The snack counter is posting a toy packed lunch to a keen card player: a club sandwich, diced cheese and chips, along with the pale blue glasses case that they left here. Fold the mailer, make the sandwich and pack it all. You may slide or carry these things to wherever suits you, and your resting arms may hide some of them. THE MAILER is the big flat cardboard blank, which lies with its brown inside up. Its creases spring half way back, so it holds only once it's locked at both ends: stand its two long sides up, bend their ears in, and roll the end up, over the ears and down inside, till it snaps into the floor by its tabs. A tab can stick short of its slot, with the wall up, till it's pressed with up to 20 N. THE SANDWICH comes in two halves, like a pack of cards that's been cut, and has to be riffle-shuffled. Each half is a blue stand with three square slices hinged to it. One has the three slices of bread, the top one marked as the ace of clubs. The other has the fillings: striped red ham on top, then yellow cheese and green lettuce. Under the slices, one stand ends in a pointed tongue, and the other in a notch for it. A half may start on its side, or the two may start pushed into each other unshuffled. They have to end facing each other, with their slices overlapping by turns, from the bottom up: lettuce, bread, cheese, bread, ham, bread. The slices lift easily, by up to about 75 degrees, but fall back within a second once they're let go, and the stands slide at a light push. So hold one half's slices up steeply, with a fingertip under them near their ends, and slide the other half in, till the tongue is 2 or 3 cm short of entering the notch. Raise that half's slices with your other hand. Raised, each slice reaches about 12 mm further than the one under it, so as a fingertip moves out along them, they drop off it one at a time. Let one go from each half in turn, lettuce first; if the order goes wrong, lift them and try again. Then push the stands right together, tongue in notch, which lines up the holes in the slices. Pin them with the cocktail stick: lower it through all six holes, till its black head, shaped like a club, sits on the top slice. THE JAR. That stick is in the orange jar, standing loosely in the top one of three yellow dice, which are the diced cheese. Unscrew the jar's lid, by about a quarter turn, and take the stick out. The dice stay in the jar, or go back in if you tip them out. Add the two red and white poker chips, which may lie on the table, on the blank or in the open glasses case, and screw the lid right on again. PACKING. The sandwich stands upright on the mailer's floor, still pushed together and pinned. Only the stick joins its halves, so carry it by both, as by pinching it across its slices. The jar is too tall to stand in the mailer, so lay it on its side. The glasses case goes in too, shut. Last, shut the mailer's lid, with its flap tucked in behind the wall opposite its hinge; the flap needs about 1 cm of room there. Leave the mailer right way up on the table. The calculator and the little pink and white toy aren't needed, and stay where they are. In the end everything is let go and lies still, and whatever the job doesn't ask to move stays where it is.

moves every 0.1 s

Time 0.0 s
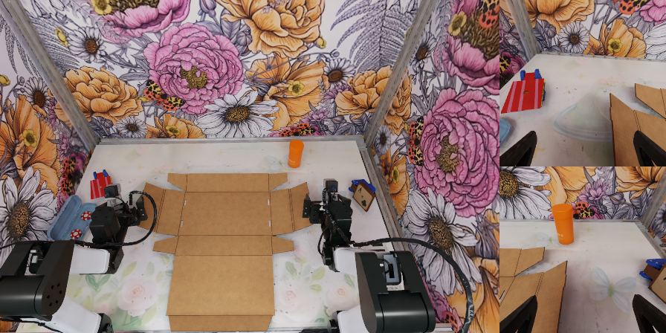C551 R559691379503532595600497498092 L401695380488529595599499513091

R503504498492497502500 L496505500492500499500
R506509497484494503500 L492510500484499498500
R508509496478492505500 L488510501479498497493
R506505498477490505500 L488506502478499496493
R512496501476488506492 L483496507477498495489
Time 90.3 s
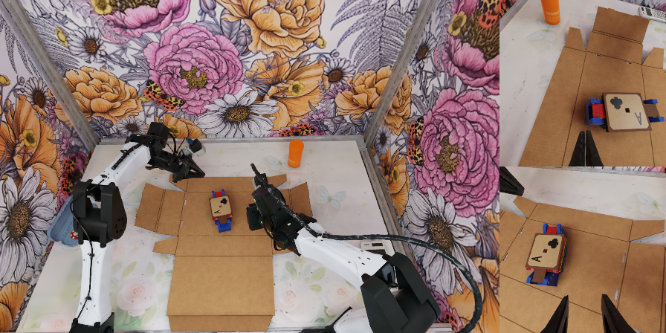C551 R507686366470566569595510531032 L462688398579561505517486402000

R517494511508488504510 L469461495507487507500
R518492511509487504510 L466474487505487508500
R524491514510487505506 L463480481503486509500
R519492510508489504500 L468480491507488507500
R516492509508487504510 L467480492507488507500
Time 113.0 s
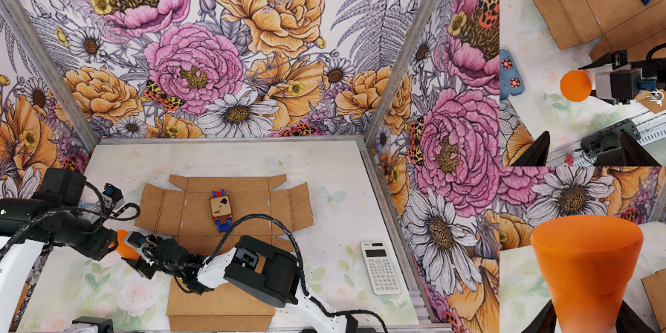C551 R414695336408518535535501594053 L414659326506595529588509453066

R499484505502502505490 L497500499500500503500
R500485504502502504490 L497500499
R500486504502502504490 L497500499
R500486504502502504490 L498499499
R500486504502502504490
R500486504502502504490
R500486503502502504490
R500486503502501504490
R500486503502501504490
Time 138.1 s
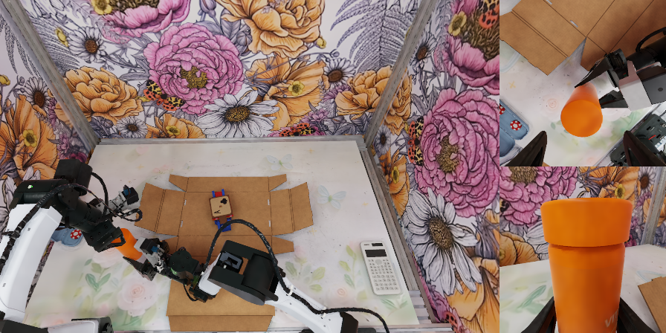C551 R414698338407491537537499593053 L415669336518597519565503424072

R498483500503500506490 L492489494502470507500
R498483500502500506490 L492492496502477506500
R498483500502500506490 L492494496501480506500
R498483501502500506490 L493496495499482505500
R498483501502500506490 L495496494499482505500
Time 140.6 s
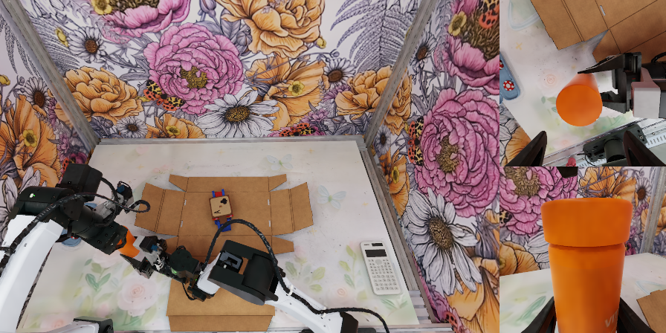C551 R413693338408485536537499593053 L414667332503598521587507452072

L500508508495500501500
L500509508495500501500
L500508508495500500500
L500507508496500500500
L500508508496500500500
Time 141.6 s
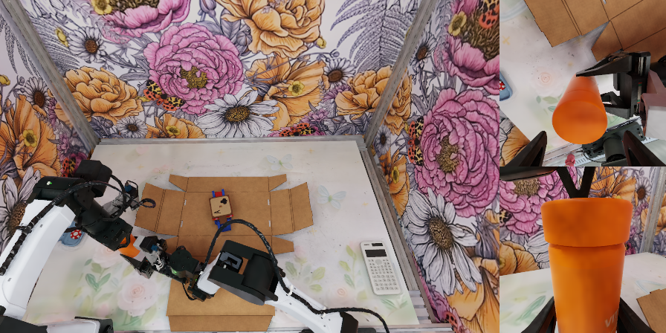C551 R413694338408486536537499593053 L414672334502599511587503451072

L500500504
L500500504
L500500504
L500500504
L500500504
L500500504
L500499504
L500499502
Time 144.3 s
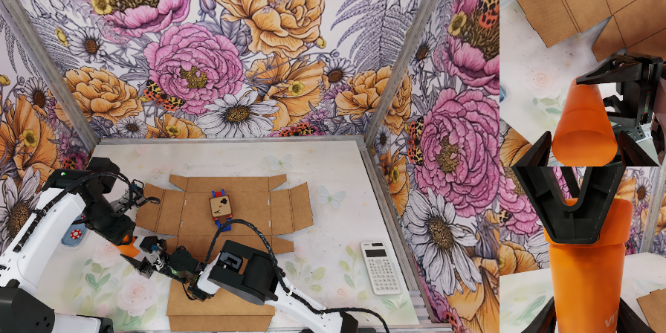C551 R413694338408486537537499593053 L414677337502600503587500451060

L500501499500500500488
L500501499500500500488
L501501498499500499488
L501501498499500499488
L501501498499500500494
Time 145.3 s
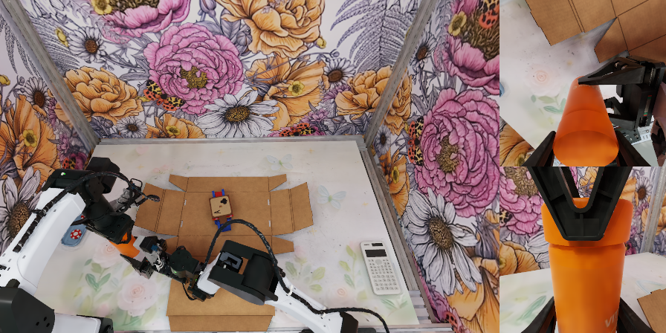C551 R413694338408486536537499593053 L414677337501600503591500459053

L501500499499468498500
L501500499499467498500
L501500499499466498500
L502500499499467498500
L502500499499468498500
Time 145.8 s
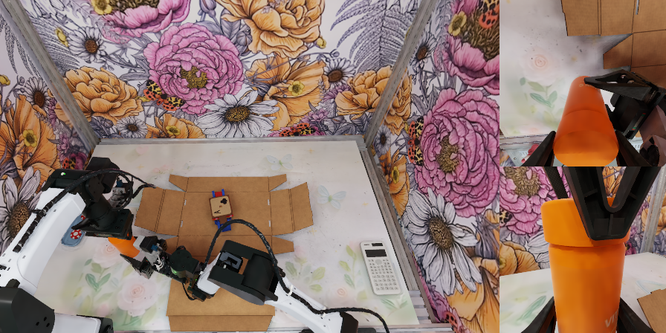C551 R413694338408486536537499593053 L414677337501600503600499494053

L501500499499469498500
L501500498499469498500
L501500498499470498500
L501500498498470498500
L501500498498470498500
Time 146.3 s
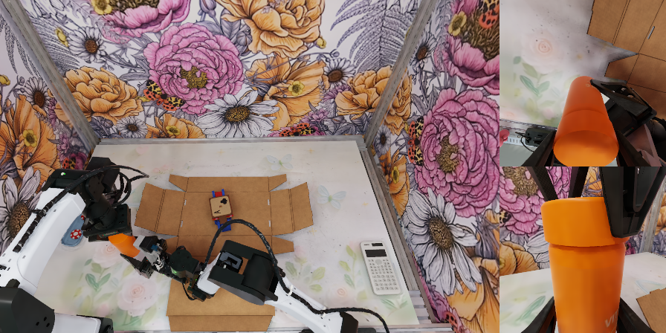C551 R413694338408486537537499593053 L414677337501600503596498528053

L501500498498470498500
L501500498498470498500
L501500498498470498500
L501500498498470498500
L501499498498470498500
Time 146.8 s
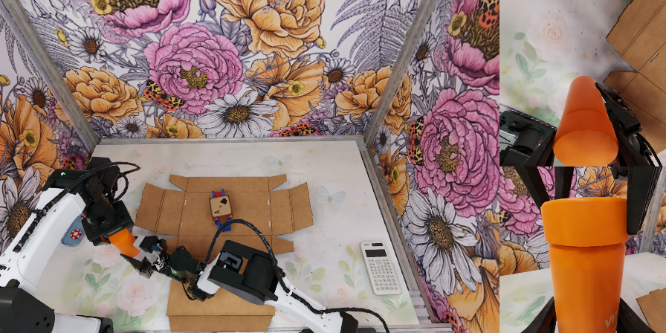C551 R413694338408486537537499593053 L414677337501600504581497558053

L501499498498470498500
L501499498498470498500
L501499498499469498500
L501499499499469498500
L502499499499469498500
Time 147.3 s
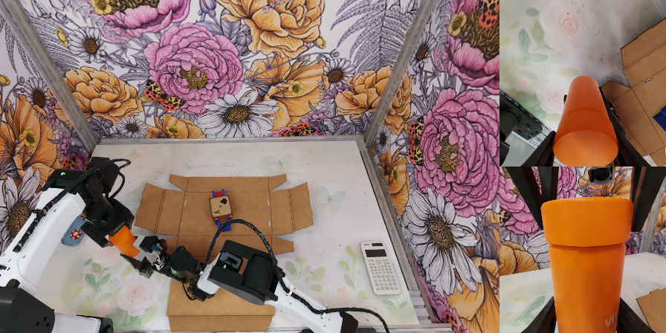C551 R413694338408486537537499593053 L414677337501600504556496583053

L501499498499470498500
L501499499499470498500
L501499499499470498500
L502499499499470497500
R501497499 L503499499499470497500
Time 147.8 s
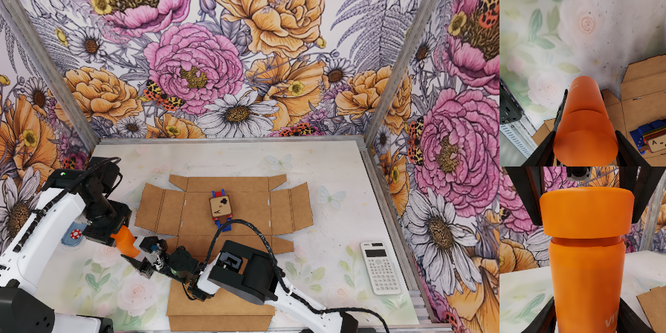C551 R413695338408487537537499593053 L413677337500600504526496596053

R501496499 L503499499499469497500
R501495499 L503497498500477497500
R501494499 L503495498501485497500
R501494499 L503492497503492497500
R501494499 L503490496504495498500
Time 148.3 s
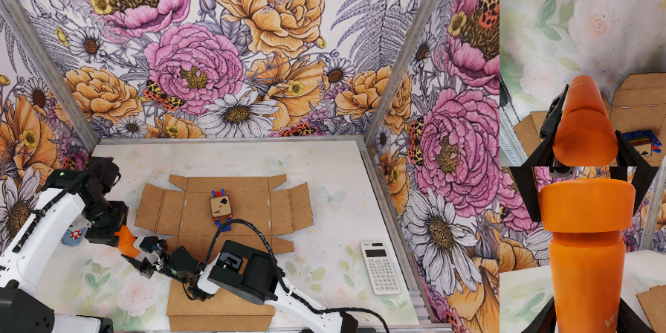C551 R413695338408487537537499593053 L413676337501600505505495600053

R501494499 L503480493510497497500
R501497500 L501473491514498497500
R500500500 L501469489516498497500
L501470488516499497500
L504473485513499497500
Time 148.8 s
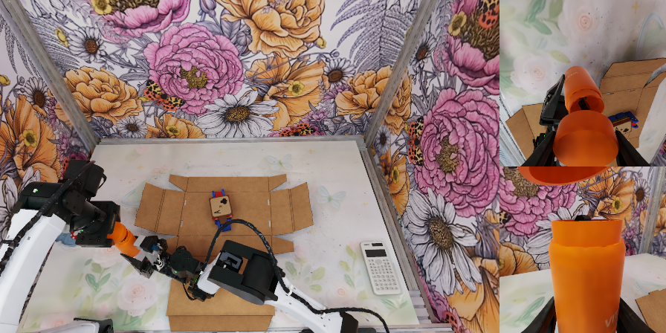C551 R413693338408485537537499593053 L414666334505597524503476597053

L508475482511499497500
L507483486507499498500
L505490490503499499500
L501496496
L500497498
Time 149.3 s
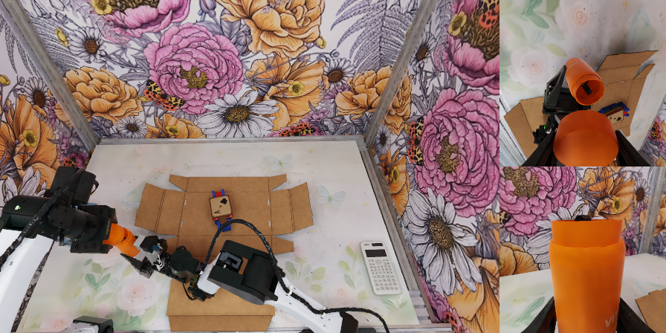C551 R413693338408485537537499593053 L416662330507595531502468595053

L500497499
L500497499
L501497499
L501497499
L500497499
L500497499
L500497499
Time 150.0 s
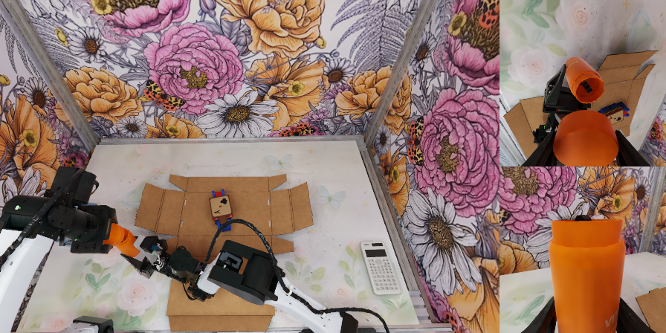C551 R413694338408486537537499593053 L416662330507595531502468595053

L500497499
L500497499
L500497499
L500498499
hold
hold
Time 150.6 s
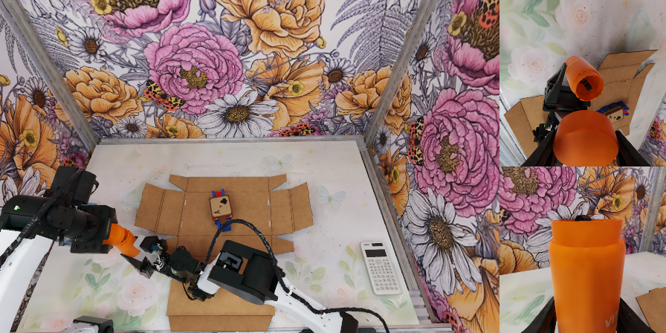C551 R413694338408486537537499593053 L416661330507595531501468595054

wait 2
L484502497498499503500
L469505493496499505500
L457508490495499507500
L469508491495502506500
L471509491495505506500
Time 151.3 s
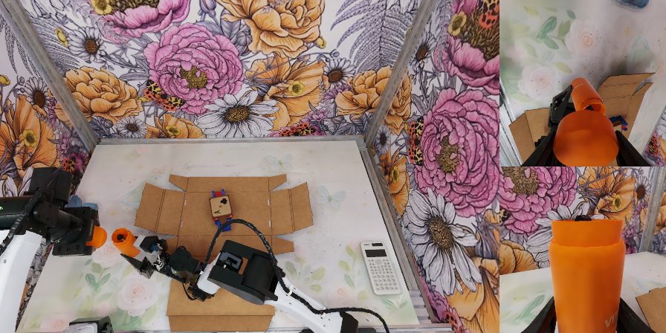C551 R413694338408486537537499593053 L405662329501596529498471596054

L468512491494505507500
L457514490493503508500
L470514491493504506500
L473521495493505505500
L473528499494505504500
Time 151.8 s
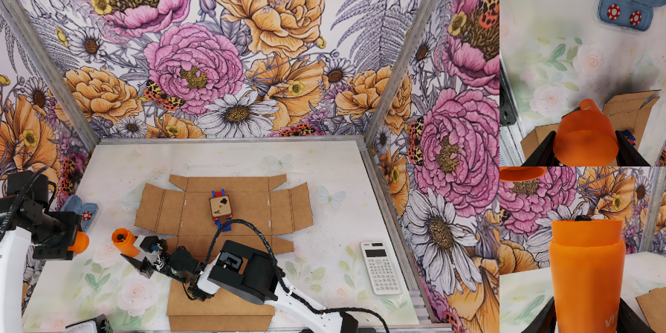C551 R413694338408486537537499593053 L393665326495597524500476597054

L470531501495503504500
L474537503495503503500
L480541504495504501500
L482546503495504500500
L486534503496503500500
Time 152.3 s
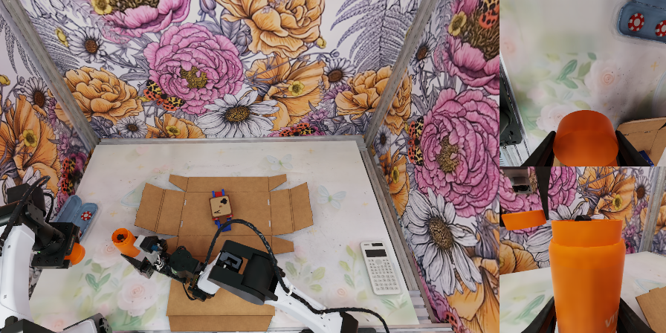C551 R413694338408486537537499593053 L386679325495599515501485599054

L486534503497503500500
L486536503497502500500
L485546499494501499500
L488536499495501499500
L488536499495502499500
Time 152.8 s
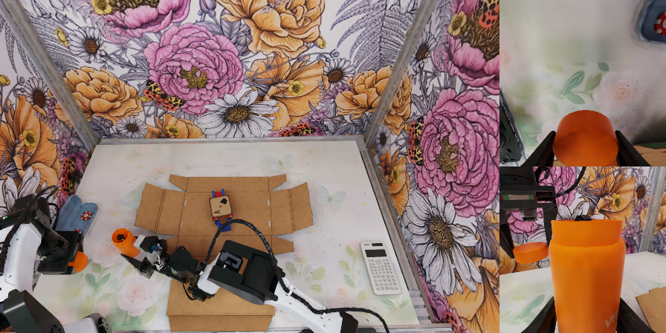C551 R413694338408486537537499593053 L382692325498600509501491600054

L486538497495501500500
L486547494493501498500
L489537494494501499500
L492534495495501499500
L494532495497502500500
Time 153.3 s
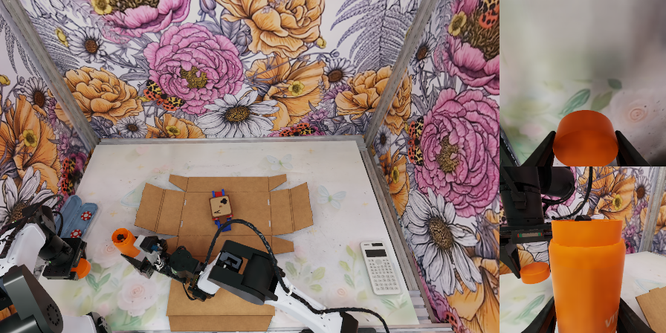C551 R413694338408486537537499593053 L379705325500600503502497600054

L496529492496501499500
L498528490496500499500
L498525492497500500500
L499522492497500500500
L501521490496500499500
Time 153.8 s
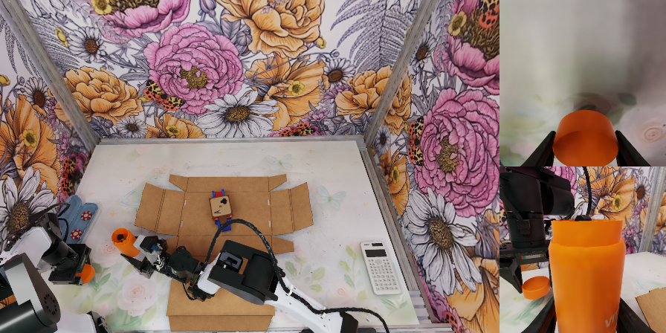C551 R413694338408486537537499593053 L378713324501600501502499600054

L501519491497500499500
L501518490496500499500
L502518489496500499500
L502516489496500499500
L500513492498500499500
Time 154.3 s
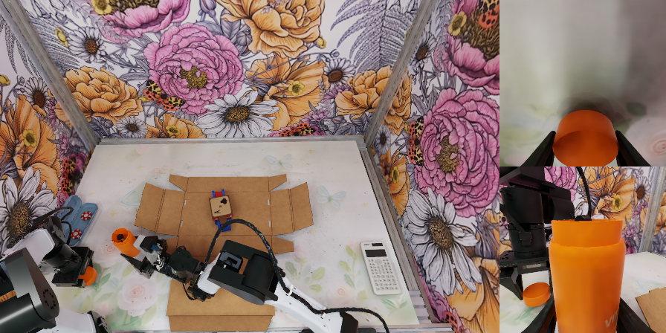C551 R413694338408486537537499593053 L378717324501600500502500600054

L498510495499500500500
L498508496
L499508494
L501508492
L502508491497500499500
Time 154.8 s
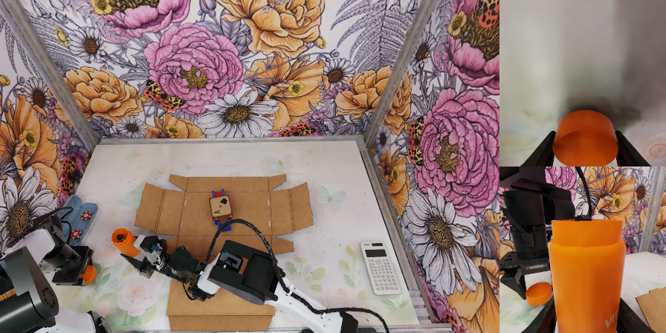C551 R413694338408486537537499593053 L377718325500600502502498600054

L502507490497500499500
L502507490497500499500
L502507489497500499500
L502507489497500499500
L502507489497500499500
L502507490497500499500
L502507490497500499500
L502505491497500499500
L501504493
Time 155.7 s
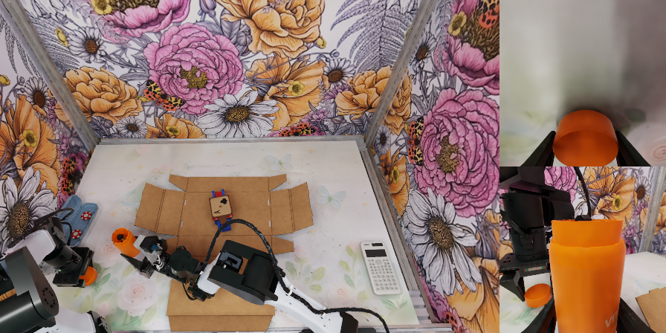C551 R413694338408486537537499593053 L378718325500600502502498600054

L501504493
L501504493
L501504493
L501504493
L501504493
L501503495
L501502497
L500502498
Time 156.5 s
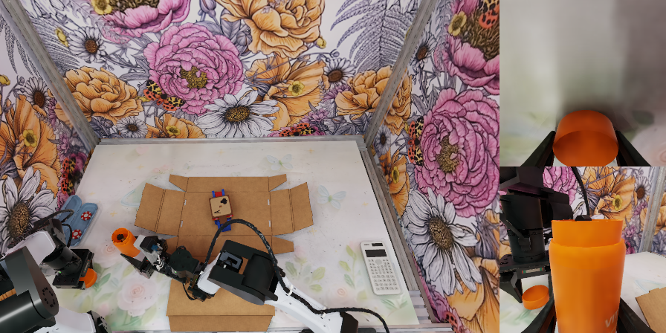C551 R413694338408486537537499593053 L378719323501600500502500600054

L500502498
L501501498
L501501499
L501501499
hold
hold
L501501498
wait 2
L501501499499500500517
L501501499499500500517
L501501499499500500512
hold
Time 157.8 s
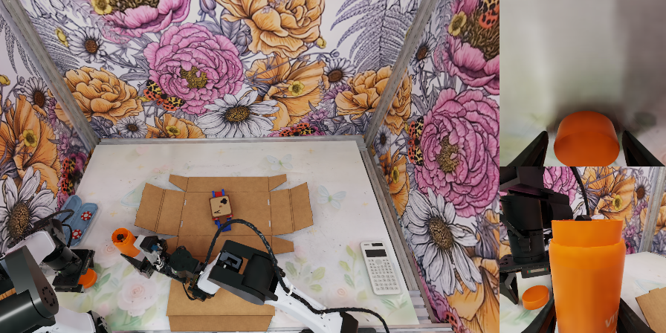C551 R413694338408486537537499593053 L378719323501600499502501600069

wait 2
L504477493498500498500
L508453487496500497500
L505439493499506500496
L502435502503512503500
L504449501503519504491
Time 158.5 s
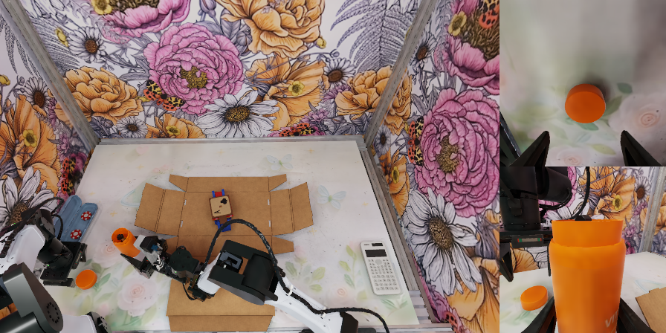C551 R413694338408486537537499593053 L378704323499600500507500600065

L507460498502524504493
L508464499502527505490
L507462501504528506493
L505459504505528507490
L505459504506529507493
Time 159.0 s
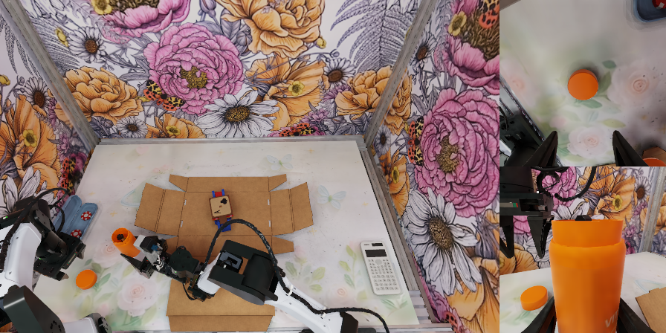C551 R413694338408486537537499593053 L380692322495600503537499593049

L505459504506529507490
L506460504506529507493
L506459504506529507490
L506459504506529507493
L506459505507529507490
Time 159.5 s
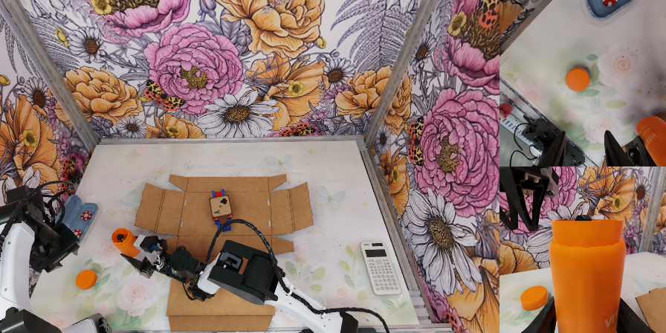C551 R413694338408486537537499593053 L382679323491599510565498576034

L507459505507530507493
L508460505508530508490
L509460506508530507493
L511464507508530507493
L512467508508530507500
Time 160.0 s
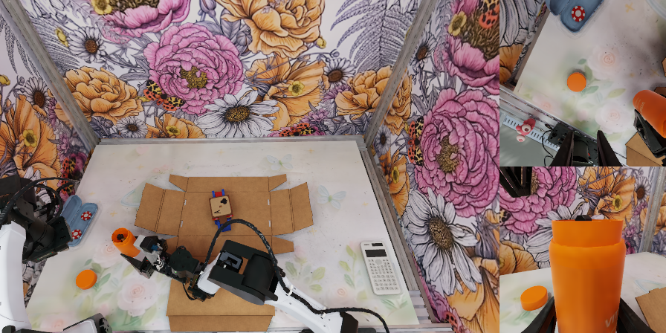C551 R413694338408486537537499593053 L384668325488598518587502550020

L516474508508531507500
L518477508508530506500
L520481509509530506500
L521483511509530505500
L522485511509530505500
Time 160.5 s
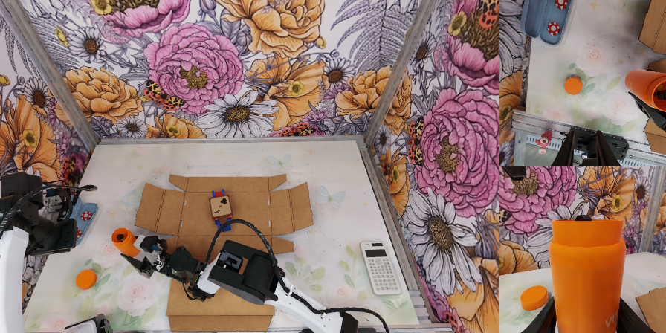C551 R413694338408486537537499593053 L390664326489597523598507517020

L523487511509530505500
L524488511509529504500
L524490511508529504500
L524491512508529504500
L524492512508529504500
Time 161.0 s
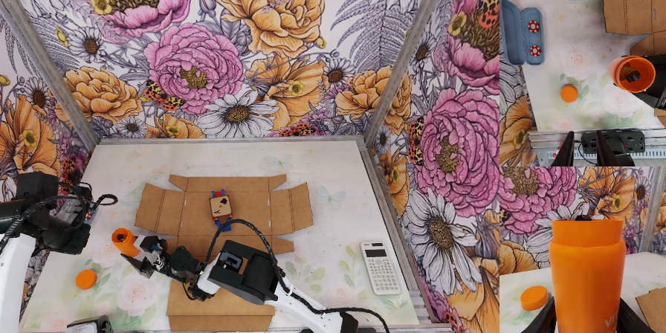C551 R413694338408486537537499593053 L398663327493596527598512482020

L524492512508529503500
L524491512509529503500
L524491512509529503500
L524491511509528502500
L519491510508521501500
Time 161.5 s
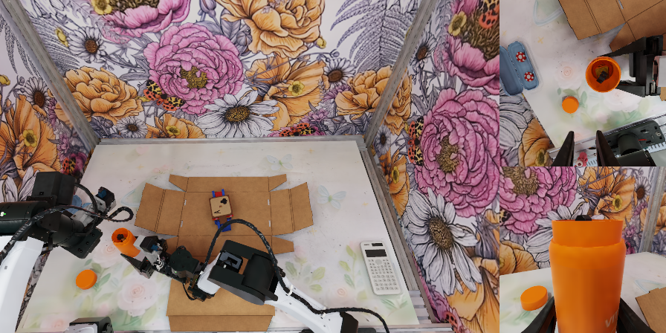C551 R413694338408486537537499593053 L406663328497596529586517451020

L517491510508519500500
L516491510508517500500
L517491510508517499500
L517491510508516499500
L513493506506511498500
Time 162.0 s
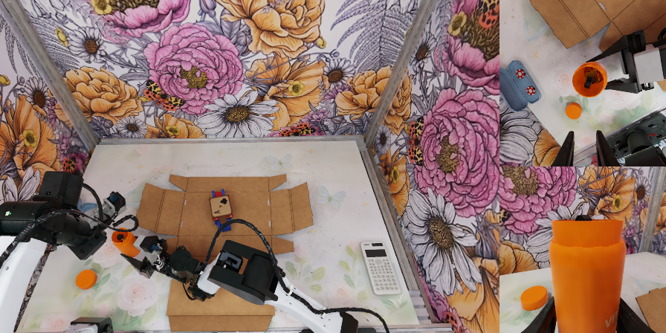C551 R413694338408486537537499593053 L409663329500595530575520437020

L510494503505508498500
L508494502504505497500
L508494502504504497500
L508494503504503497500
L508494503504503497500
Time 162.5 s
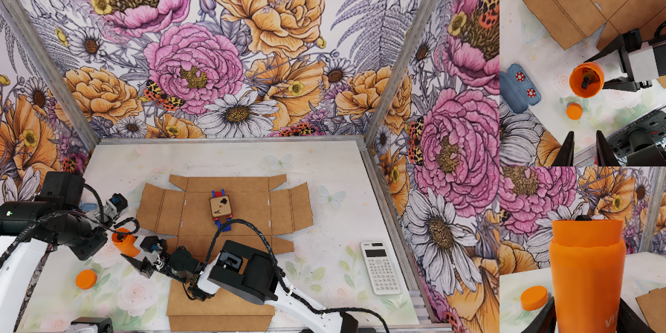C551 R413694338408486537537499593053 L410663328500596530573520435020

L507494503505503497500
L507494504505503497500
L507494504505502497500
L507493504505502497500
L507493504505502497500
L506493504505502497500
L506493504505502497500
L506493504505502497500
L506493504505502497500
L506493504505502497500
L510500509504508494500
L512506514503513492500
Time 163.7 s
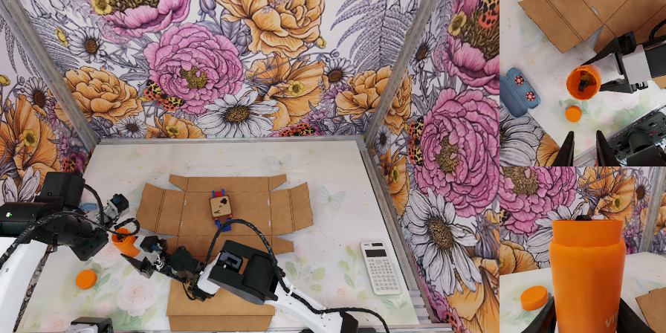C551 R413694338408486537537499593053 L411663329504595531571519432020

L510507514502512493500
L508511514500512494500
L506512514500512495500
L505514512499512496500
L504510510499509497500
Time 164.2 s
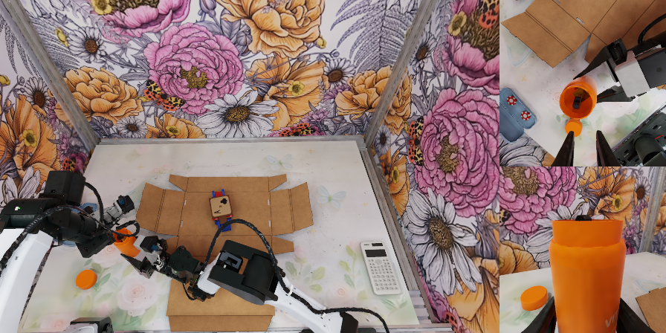C551 R413694338408486537537499593053 L413668332514595527562513423020

L503508509500508498500
L502507509500507498500
L501509509500506498500
L501510509499506498500
L502510509499507497500
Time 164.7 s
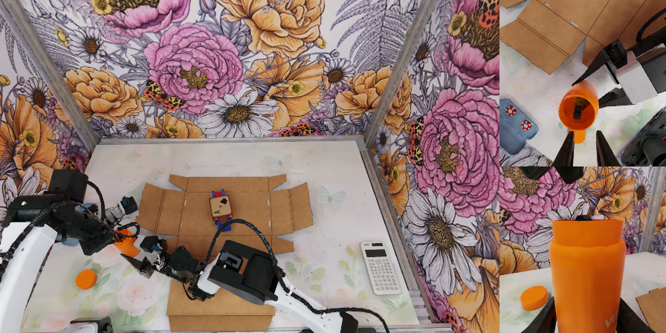C551 R413694338408486537537499593053 L414670334517595525555512418020

L502508508500506497500
L501505506500504498500
L501503504
L501502504
L501502504
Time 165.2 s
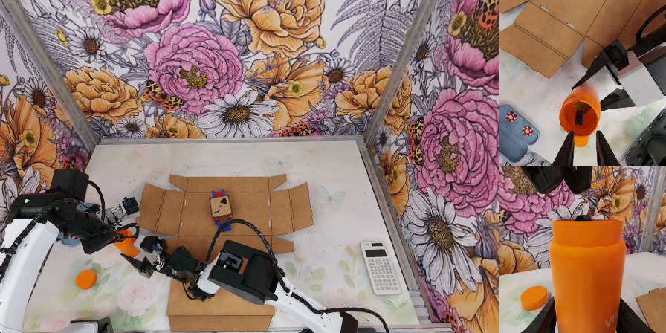C551 R413694338408486537537499593053 L414671335518595524552512415020

L501502503
L501502503
L501502503
L501502503
L501502503
L501502503
L501501502
L500501501
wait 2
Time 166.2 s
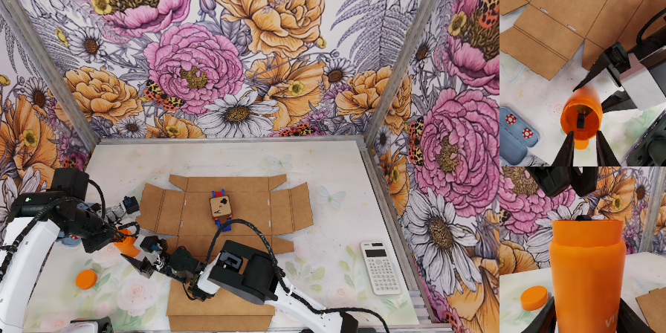C551 R413694338408486537537499593053 L414672335519595524552511415020

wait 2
L499505501497500500500
L499509502495500500500
L499511502493500500500
L499511502493500500500
L499508501495500500500
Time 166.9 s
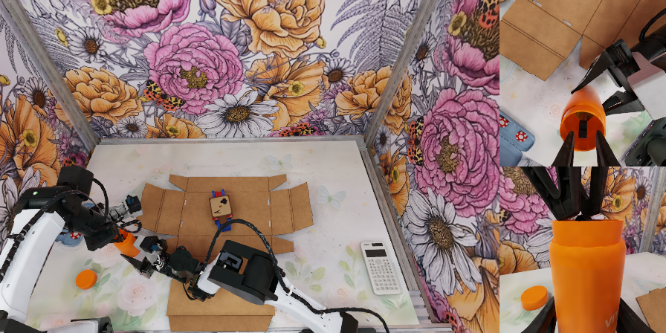C551 R413694338408486537537499593053 L414675337520596518552505415020

L499507500495500500500
L499506501496500500500
L499507501495500500500
L500505500496500500500
L499502499
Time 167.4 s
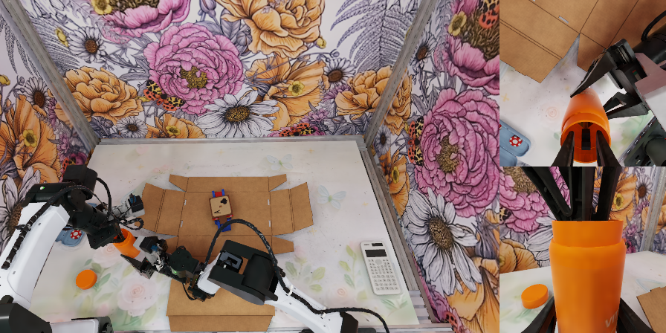C551 R413695338408487536537498593053 L414678338521597513552501414019

R501497500 L498500499
R501497500 L498499498
R501497500 L498499498
R501497500 L498499498
R501497500 L498499498
R500497500 L498499498
R501497500 L498499499
R501497500 L498499499
R501497501 L498499499
R500496501 L498498499
R500496501 L498498499
R500496500 L498498499
R500496500 L498498499500500502495
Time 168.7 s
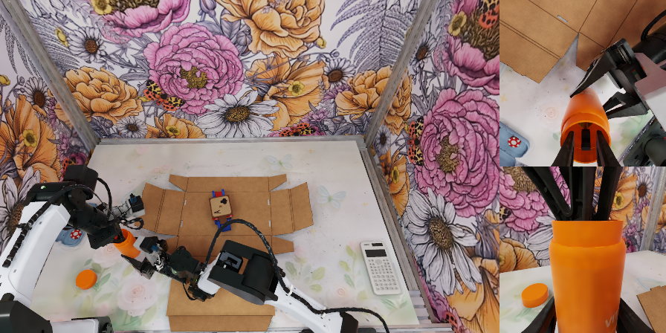C551 R413695338408487536537498593053 L414678338521597513552500414019

R500496500 L498498499500500502495
R500497501 L498498500500499502494
R500497501 L498498500500499502495
R500497501 L498498500500500502495
L498498500500500502495
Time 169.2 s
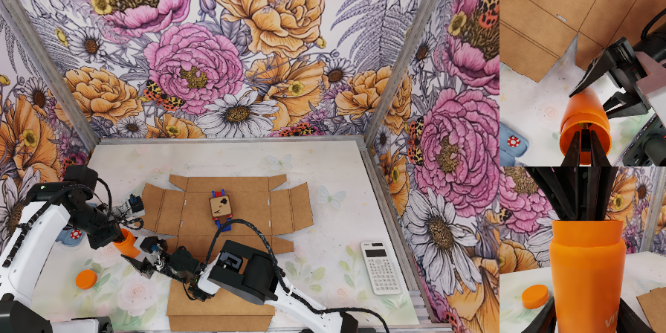C551 R413694338408486536537498593053 L414678337521597512552499414008

L498498500500500501495
L498498500500499501495
L498498500500500501495
L499498500500500501495
L499498500500500501507
L499498500
L499498500
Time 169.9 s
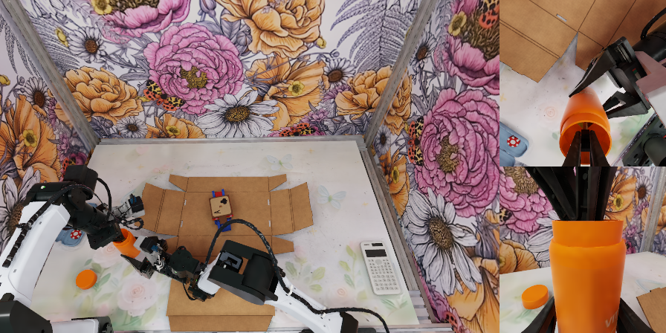C551 R413694338408486536537498593053 L414678337521597512552499414007

L499498500
L499498500
L499499501
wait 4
L499497500503500501500
L499494500504499501500
L499491499506499501500
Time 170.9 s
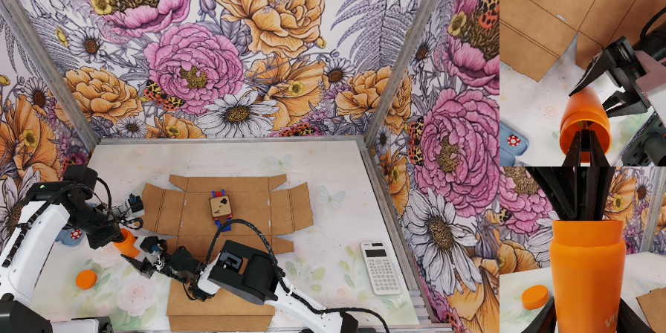C551 R413694338408486536537498593053 L414678337521597512552500414007

L499488499508500501500
L500482497511500501500
L500479496512500501500
R499503500 L501476495515500501500
R499503500 L501474494516500500500
